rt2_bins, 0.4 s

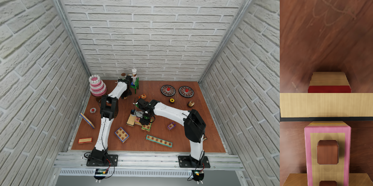R 255 32 70, 5 18 -98, 95 -30 -1, 45. L 513 200 33, 21 15 -97, 56 -83 -1, 54. Camera -115 67 889, 62 0 -79, 1 -100 1

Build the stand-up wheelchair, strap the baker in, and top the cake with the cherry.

0 130 128 129 129 127 128 130 128 128 130 128 128 128 107
